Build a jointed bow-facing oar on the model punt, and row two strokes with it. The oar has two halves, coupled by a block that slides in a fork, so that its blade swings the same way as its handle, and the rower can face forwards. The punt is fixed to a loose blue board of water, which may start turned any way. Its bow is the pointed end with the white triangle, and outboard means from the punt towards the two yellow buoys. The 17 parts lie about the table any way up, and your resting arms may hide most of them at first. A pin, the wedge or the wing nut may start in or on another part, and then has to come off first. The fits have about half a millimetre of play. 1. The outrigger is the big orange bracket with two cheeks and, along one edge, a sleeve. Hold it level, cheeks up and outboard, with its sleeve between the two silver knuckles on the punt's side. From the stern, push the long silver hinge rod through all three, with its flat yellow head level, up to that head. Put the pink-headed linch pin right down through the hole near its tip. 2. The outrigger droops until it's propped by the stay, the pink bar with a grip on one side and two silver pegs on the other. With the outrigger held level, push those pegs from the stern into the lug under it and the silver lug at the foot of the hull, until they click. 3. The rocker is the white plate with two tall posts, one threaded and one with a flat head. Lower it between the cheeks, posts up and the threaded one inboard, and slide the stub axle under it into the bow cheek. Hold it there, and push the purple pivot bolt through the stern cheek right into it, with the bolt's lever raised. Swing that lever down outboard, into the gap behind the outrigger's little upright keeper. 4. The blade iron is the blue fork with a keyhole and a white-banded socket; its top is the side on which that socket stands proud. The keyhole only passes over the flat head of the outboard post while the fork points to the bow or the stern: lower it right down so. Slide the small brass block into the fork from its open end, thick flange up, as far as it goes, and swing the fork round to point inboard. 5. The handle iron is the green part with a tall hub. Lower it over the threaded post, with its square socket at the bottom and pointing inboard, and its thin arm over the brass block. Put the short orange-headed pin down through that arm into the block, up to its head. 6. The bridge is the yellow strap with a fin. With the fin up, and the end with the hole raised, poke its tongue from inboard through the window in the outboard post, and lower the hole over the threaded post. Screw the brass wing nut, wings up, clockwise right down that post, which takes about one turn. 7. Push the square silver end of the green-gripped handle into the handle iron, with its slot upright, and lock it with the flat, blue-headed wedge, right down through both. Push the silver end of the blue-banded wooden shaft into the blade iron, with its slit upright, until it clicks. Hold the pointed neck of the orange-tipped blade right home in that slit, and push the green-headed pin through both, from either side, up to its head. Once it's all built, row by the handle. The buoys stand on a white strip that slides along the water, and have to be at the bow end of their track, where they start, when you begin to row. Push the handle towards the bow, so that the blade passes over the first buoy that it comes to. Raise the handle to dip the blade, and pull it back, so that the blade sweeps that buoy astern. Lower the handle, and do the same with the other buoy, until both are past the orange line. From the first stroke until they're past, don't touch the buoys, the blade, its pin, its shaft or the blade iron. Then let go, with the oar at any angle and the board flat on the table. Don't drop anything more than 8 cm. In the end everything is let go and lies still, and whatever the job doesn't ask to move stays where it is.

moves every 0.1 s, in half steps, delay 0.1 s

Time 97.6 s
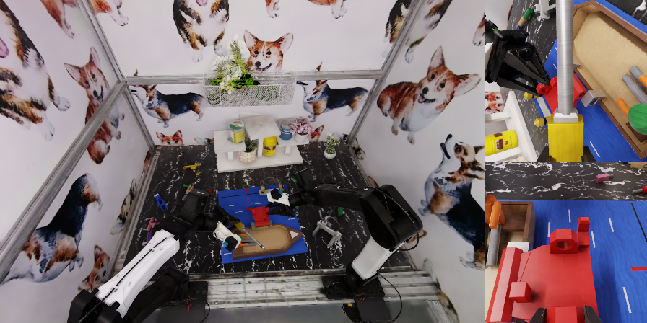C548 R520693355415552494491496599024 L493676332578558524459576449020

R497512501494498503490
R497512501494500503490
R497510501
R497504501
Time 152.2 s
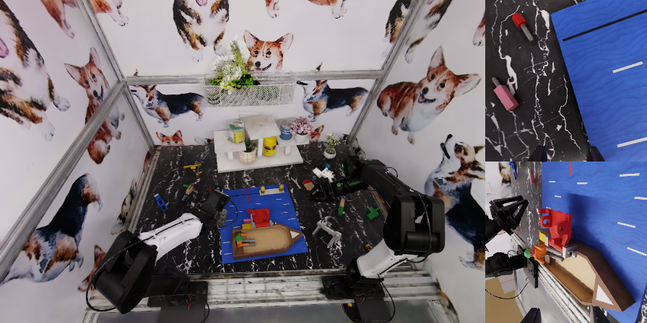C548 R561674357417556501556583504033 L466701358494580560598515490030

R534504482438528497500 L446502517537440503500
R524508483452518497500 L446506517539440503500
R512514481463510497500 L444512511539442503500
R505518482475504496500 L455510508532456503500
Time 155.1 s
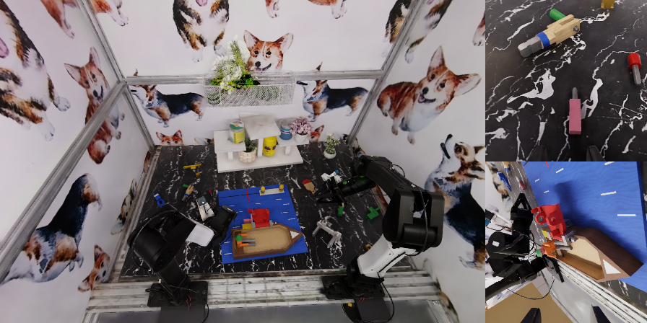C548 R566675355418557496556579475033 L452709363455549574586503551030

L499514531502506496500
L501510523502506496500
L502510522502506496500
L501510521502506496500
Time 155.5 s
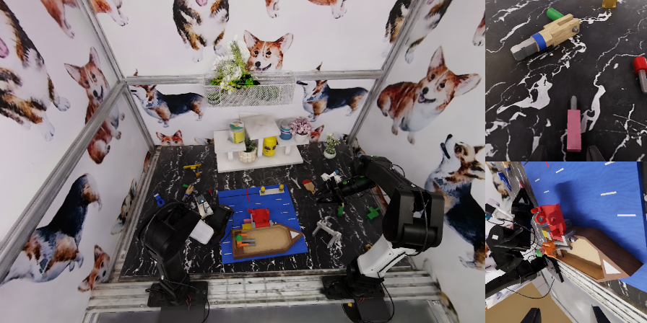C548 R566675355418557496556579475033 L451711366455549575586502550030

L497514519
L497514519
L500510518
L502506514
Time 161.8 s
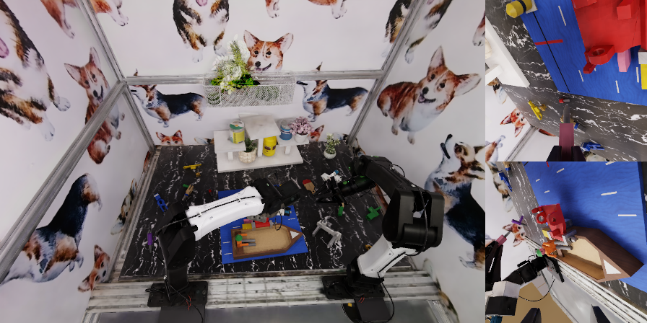C548 R565675355417556496555580476033 L507673349478582553471547416009

L561518491486544527492
L559520490486544527492
L557522489486546527492
L557522489486546527492
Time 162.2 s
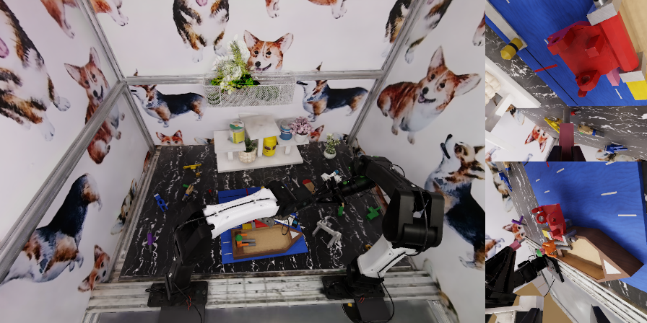C548 R565675355417556496555580476033 L516677347478584550449534421009

L555526490484546526492
L555528490484546526492
L539520495490534519492
L534520495491532518492
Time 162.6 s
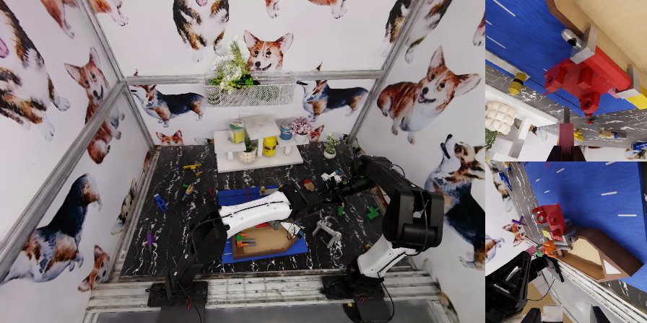C548 R565675355417556496555580476033 L523681344478585547430520431009

L529520497492530516492
L530522498493528514492
L525518500494522511492
L520518501497520510492
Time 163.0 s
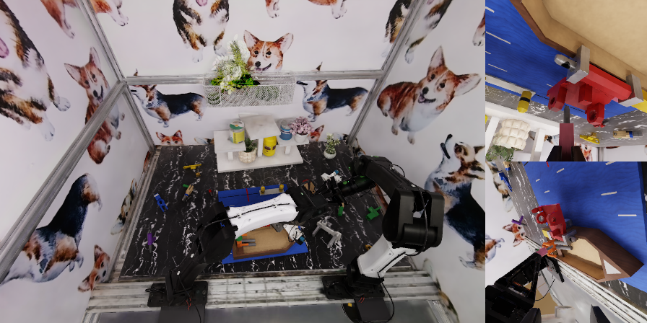C548 R565675355417556496555580476033 L526685343476586545421510439009

L516516504498518508492
L516518504498518508492
L518522505496518507492
L518526505496518507492
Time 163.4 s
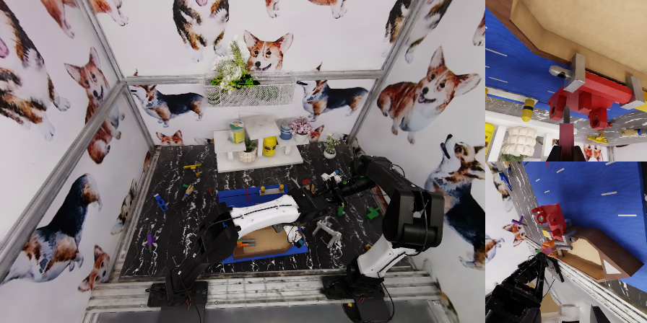C548 R565675355417556496555580476033 L526686343476586544417505445009

L518526505496518507492
L518520505500514504492
L515516506501510503492
L513512505502508501492
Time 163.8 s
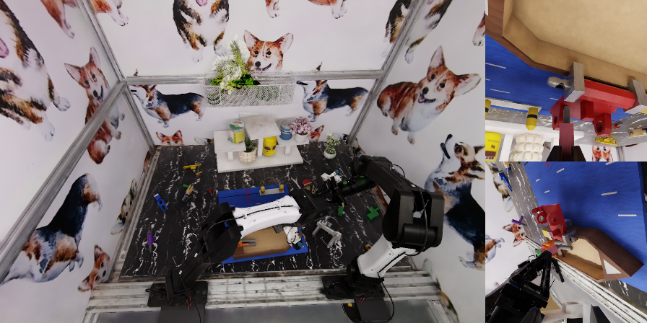C548 R565675355417556496555580476033 L527688343476587544414501449009

L512510504
L511510506
L511510506
L509510505
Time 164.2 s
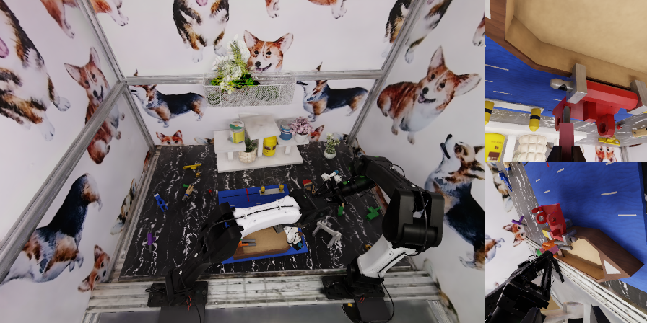C548 R565675355417556496555580476033 L528688343477587544413502451009

L505508503
L501506503
hold
L498498504
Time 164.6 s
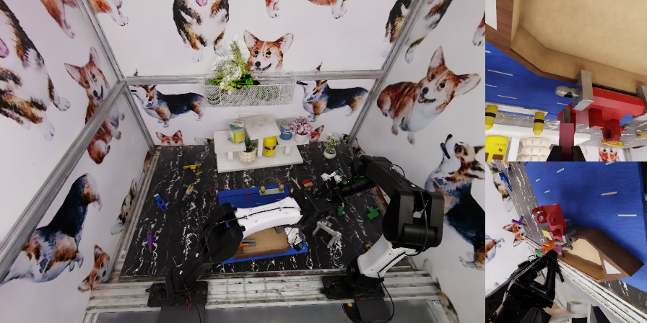C548 R565675355417556496555580476033 L529690343477587544412501452009

L498498504
hold
hold
hold
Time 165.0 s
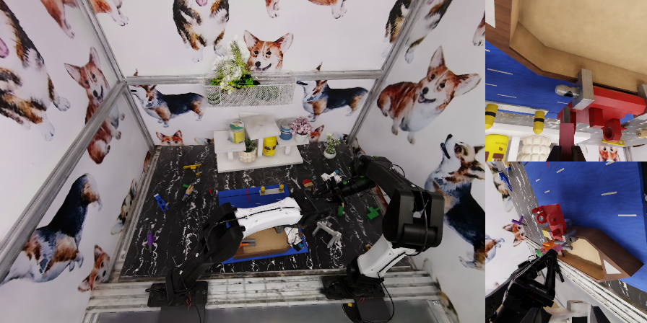C548 R565675355417556496555580476033 L529690343477586545412502452009

hold
L497502501
L497506501
L497510501498498499492
L499510502
L499508502
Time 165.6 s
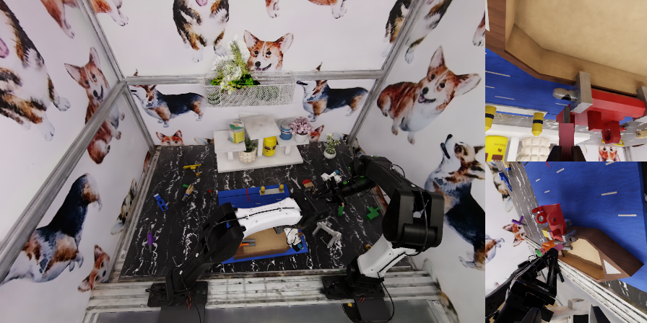C548 R565675355417556496555580476033 L528691343476586545412501452009

L500506500
hold
hold
hold
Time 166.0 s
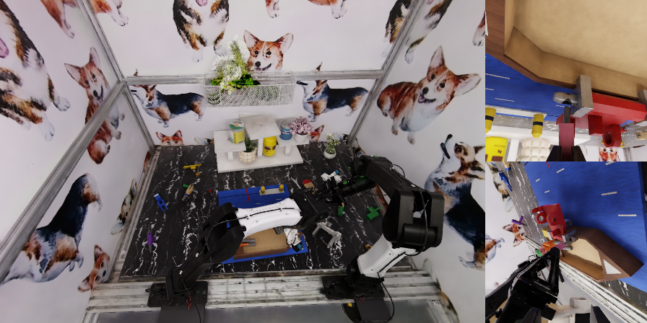C548 R565675355417556496555580476033 L529691343477586545412501452009

hold
L500504500
L500506500
L500510500496500498492
L500510500
L500514500
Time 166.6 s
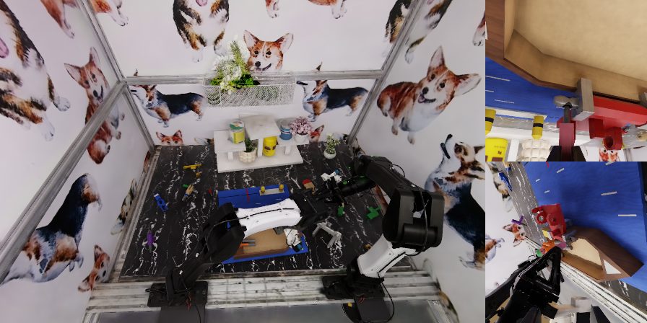C548 R565675355417556496555580476033 L528693343477586545412501452009

L500516500
L500512500
L501514498
L501514498496498500492
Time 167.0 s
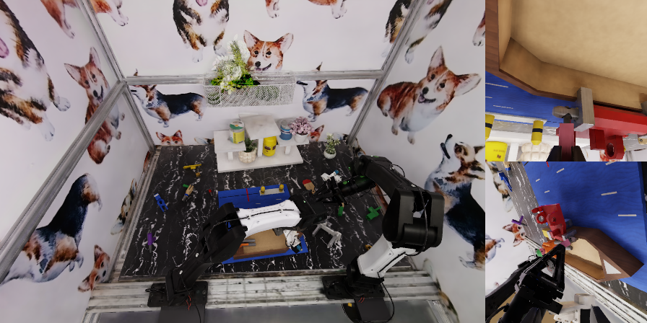C548 R565675355417556496555580475033 L528695343477586545412501452009

L501514498
L501510498
L501508498
L501506498
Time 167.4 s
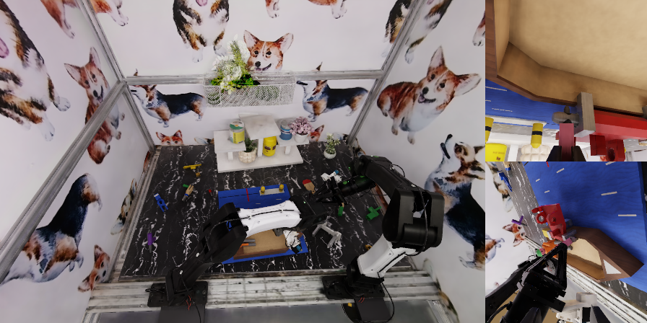C548 R565675355417556496555580475033 L528696343477586545412501452009

L501506498
L501506498
L501504498
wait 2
R500506496506486492500 L500502500498500499514
R500514491514474487500 L500502500498500499512
R502520488519462481500 L504492493498500499510
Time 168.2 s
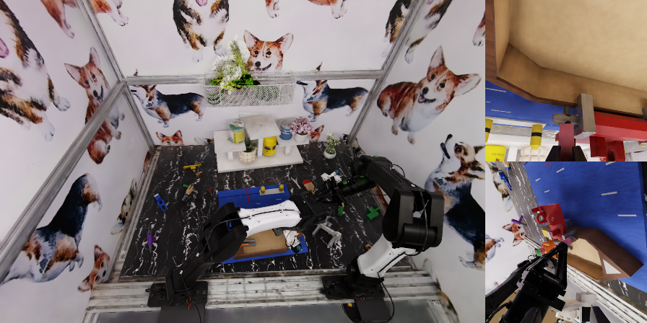C548 R566675355418557495557579479033 L529697343477588542412500452020

R502524483524456476500 L506476488
R503524481525452475484 L511462483
R508524481525452475484 L512452477
R508524484524452476492 L508446472503502486500
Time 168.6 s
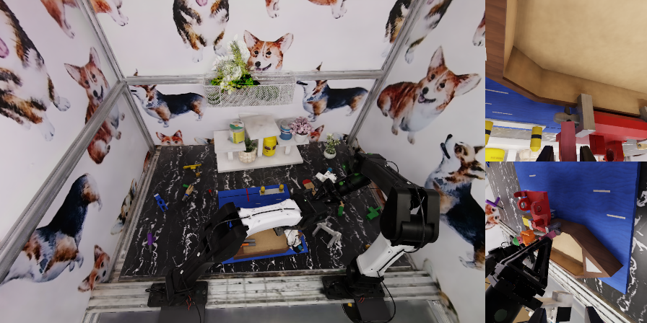C548 R564678353426566486566575501017 L530693342477588542413501451020

R509526482524450476500 L504442466500502470500
R509526482524450476500 L484434469501504455500
R511524483524448476500 L478416477506504442500
R512524486523448478500 L476414485510508433500
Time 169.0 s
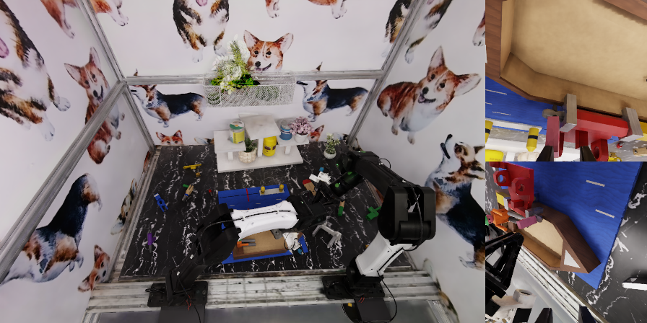C548 R564681351437574478570567525017 L526690336487591539413508452020

R512524486523448478500 L477426497513508432500
R512524486520448479500 L475444505515510433500
R512524486520448479500 L477450509518514435500
R514524487522448480500 L481450510524516433500
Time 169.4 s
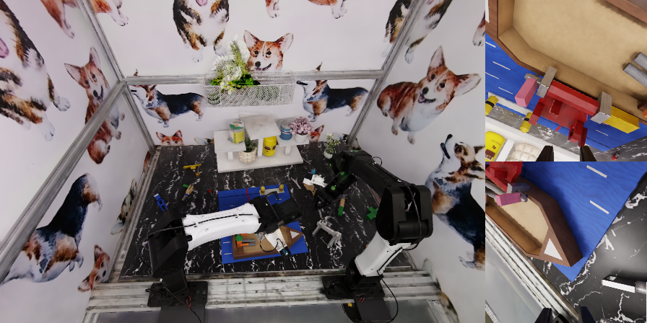C548 R564684348449582472566558548017 L515684334511591541417531454020

R513524489522448480500 L483444511526518433500
R515524490522448480500 L485440512533518434500
R514524491522446480500 L485438512534520434500
R514524491521446482500 L485436512540522437500
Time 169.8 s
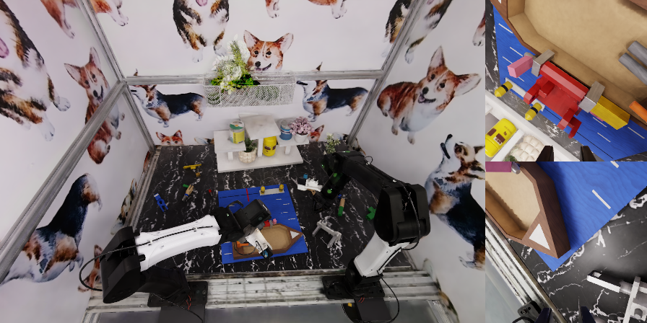C548 R564686346463587468555548568017 L506682334536581546426555462020

R515524490521446482500 L482434513541522438500
R515526490521446482500 L499438511536518453500
R515524490521446482500 L516442508527514467500
R514520491523446483500 L529450509519510476500
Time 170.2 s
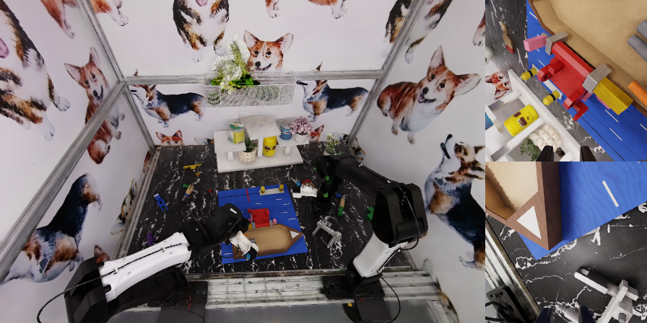C548 R564690344478592467538539583017 L501679335554566552436572474020

R514518494523446483500 L521462507514506482500
R514516494523446483500 L515468506512502486500
R515514497523446483500 L511472506511502488500
R515514497522446484500 L508476506510500489500
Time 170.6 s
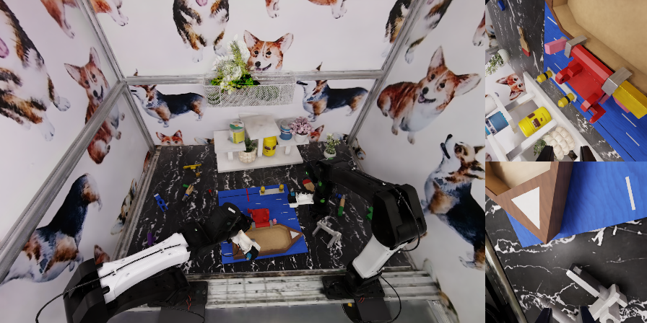C548 R564693342492595470517531593017 L503677335558563552438575478020

R514514498522446484500 L505480503508500493500
R514514498522446484500 L504486502505500494500
R513514498520446483500 L500492500
R513512500520446483500
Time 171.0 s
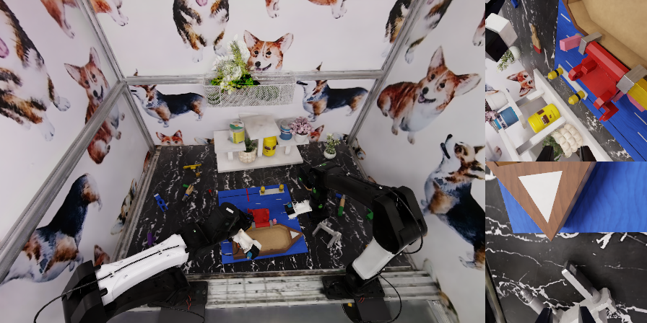C548 R564696339505597475494525597017 L504674336560558554441579481020

R513512500521446482500
R513512500521446482500
R513512500521446482500
R512510504518446482500
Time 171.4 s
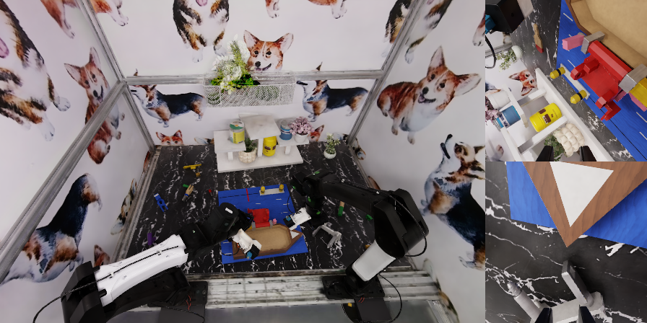C548 R564699337517597484470521593017 L504674336561558554442579481020

R511510506518448482500
R511510506518448482500
R512510504518450482500
R511504508516462486500
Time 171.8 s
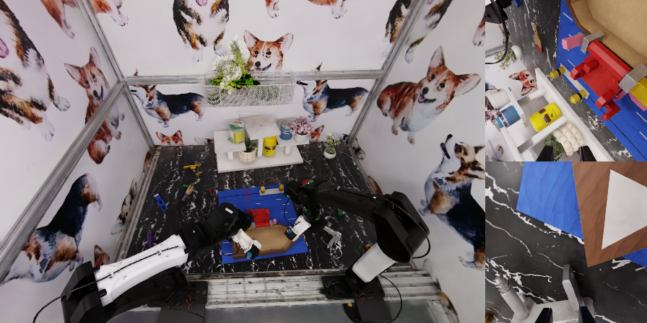C548 R564702335527596493448520583017 L504674336560558555442579481020

R511504510516462486500
R509504509517460484500
R509504505515464485500
R509498509513476489500
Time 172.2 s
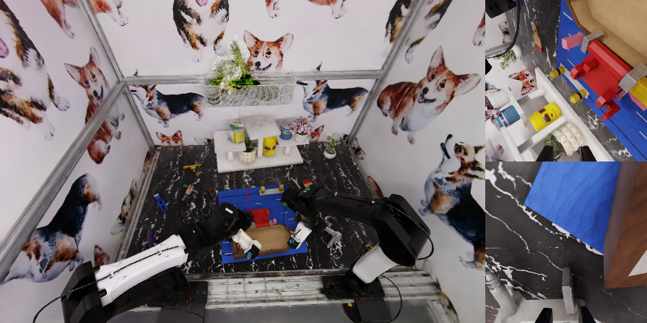C548 R564704334532595502435521573017 L504674336560558555442579481020

R509494514512488495500
R510492512511494497500
R509492509509496496500
R510492507509496496500
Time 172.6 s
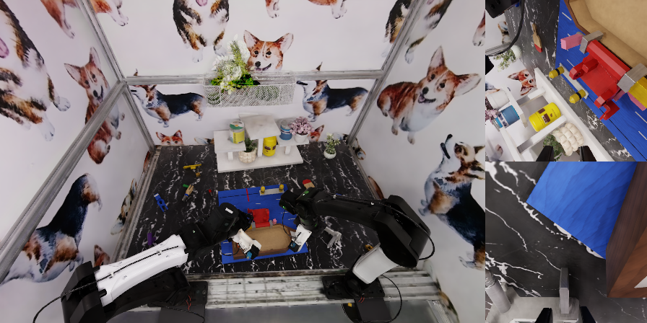C548 R564704335533594506432520571017 L504674336560558555441579480020

R508494506506496497500
R505496503
hold
hold
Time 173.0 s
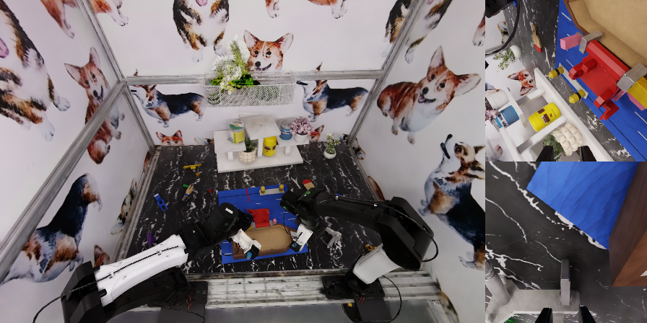C548 R566703336535593509432519570017 L504674336560559554441579480020

hold
hold
R506518501
R511532501
R512536502
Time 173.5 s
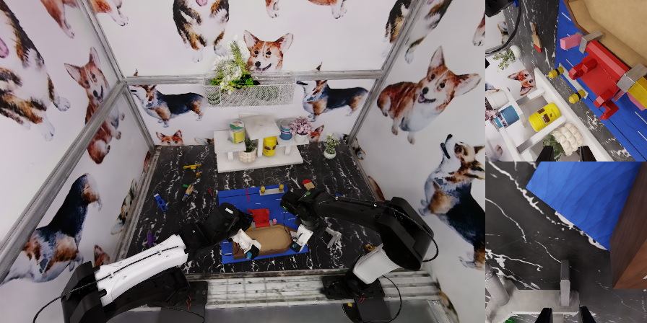C548 R566705335535593509431519570017 L504674336560559554441579480020

R511534506
R508530511
R508528511
R504522509
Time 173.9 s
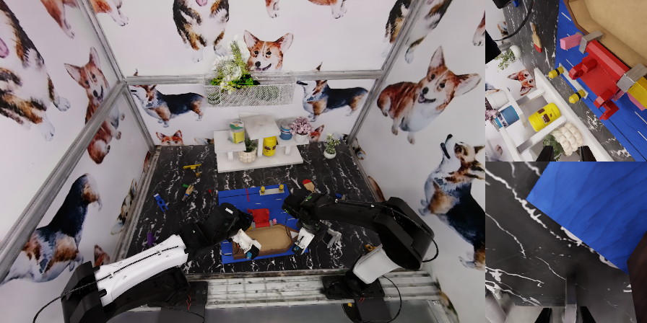C548 R568709335534594510430518569017 L504674336560559554441579480020

R505522507
R509524505
R512526504
R512526504
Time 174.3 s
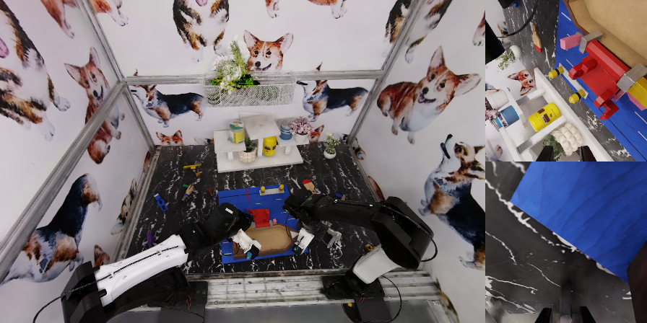C548 R568711336533594510430517569017 L504674336560559554441579480020

R507520504
R505514503
R504510502
R506508501
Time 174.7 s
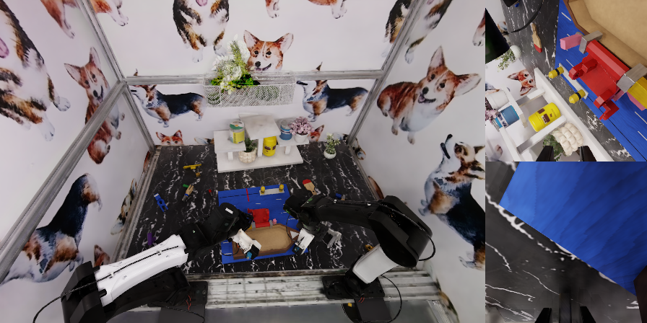C548 R568713336533594511430517569017 L504674336560559554441579480020

R507508499
R507508499497504496500
R505508498
R503504499
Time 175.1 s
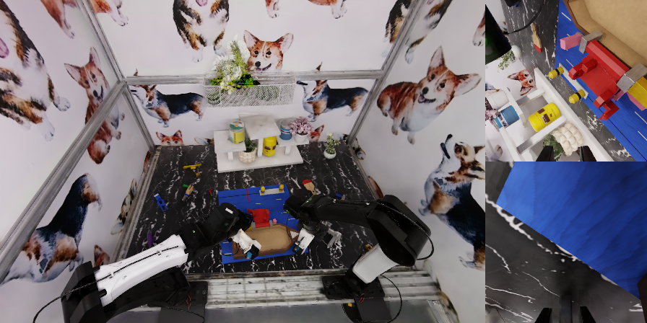C548 R569713336534593510430518569017 L504674336560559554441579480020

hold
hold
hold
R500500500500502500482
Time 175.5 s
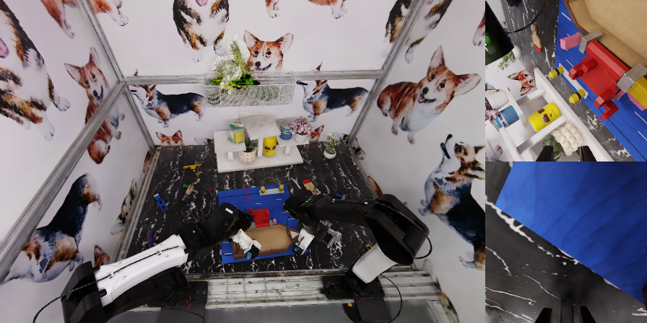C548 R569714336535593509431519570017 L504674336560559554441579480020

R500500500500500500482
R500500500500500500493
R500500500500500500492
R500500500498500499492
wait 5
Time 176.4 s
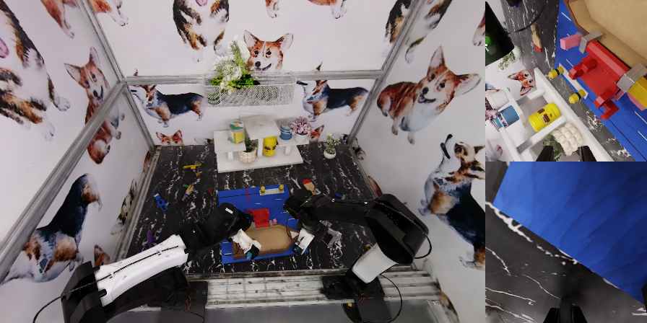C548 R569714336535593509431519570008 L504674336560559554441579480020

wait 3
R500482500
R500466500
R496452498501508512492
R492442498503514524492
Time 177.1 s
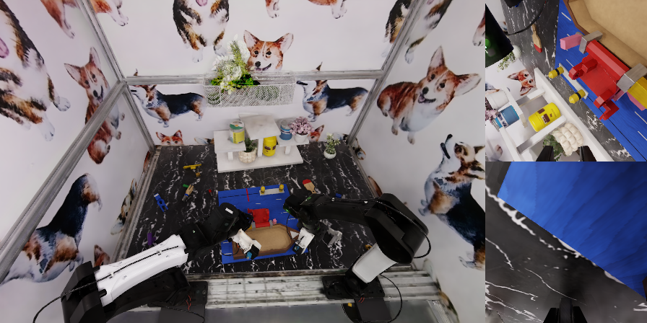C548 R569712337535593508432520571008 L504674336560559554441579480020

R487440500505522534492
R478440500505524539492
R468446501503526542492
R463450501501526546492
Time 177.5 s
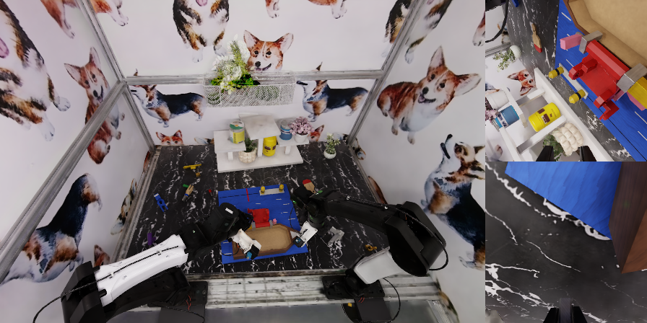C548 R568704338521598507439507579008 L504674336560559554441579480020

R458448503502528548492
R454448505503526551492
R449446507503526551492
R448444509502526553492
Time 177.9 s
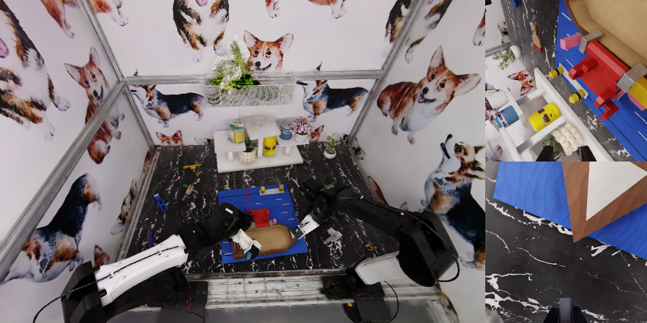C548 R565698339501600505452497587008 L504674336560559554441579480020

R444442511501524555492
R443438511500524556492
R440436511499522558492
R437434512499520558492
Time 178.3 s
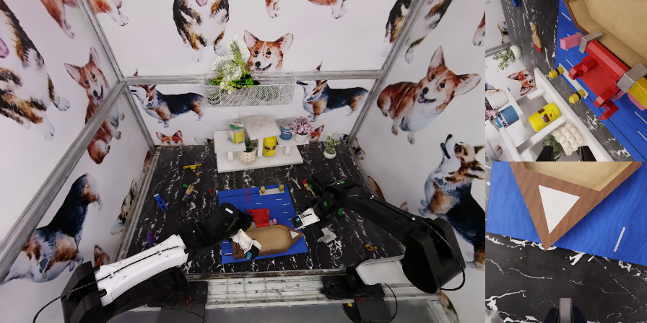C548 R560693340480598503466490594008 L504674336560559554441579480020

R435432516500520561492
R433428517500518561492
R431424520501516564492
R429418524501514564492
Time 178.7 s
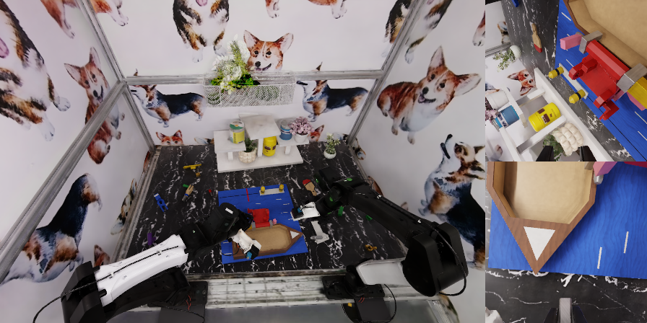C548 R554687341459591501480490597008 L504674336560559554441579480020

R426418525501512566492
R425416526500510568492
R421418526499508567492
R421418526496506568492
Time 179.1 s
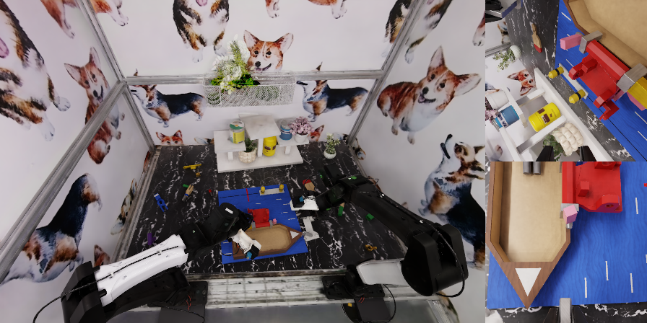C548 R547681344438579501491491599008 L504674336560559554441579480020

R416424526494502567492
R415430528492498568492
R414436527492494568492
R413440524490490567492
